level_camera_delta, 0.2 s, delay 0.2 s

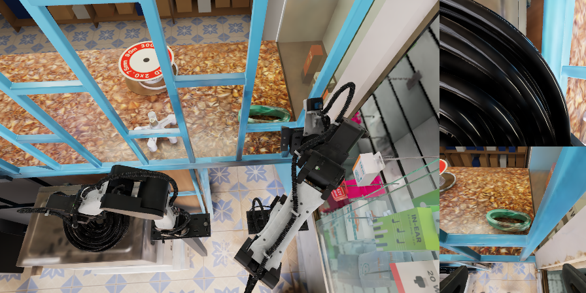R 216 595 368, -6 54 84, 100 -1 8, 94. L -456 865 245, -33 84 43, -6 -47 88, 75. Camera 933, -1 89 46, 100 2 0

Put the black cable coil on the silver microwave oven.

R500500500 L505526505489499496461
